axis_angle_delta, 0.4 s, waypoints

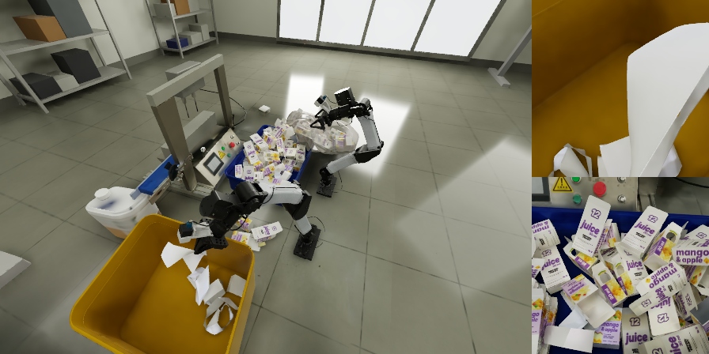R 143 -224 440, 85 -2 -53, 2 -100 7, 95. L 280 616 389, 44 62 -65, 82 -58 0, 6. Camera -44 810 1017, 30 -65 -70, -91 -42 0

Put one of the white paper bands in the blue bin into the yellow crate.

right position: 0.0 0.0 0.0
left position: -0.2 -0.2 0.7; rotation: 0.83 -0.53 0.16 1.3; gripper: 0.0
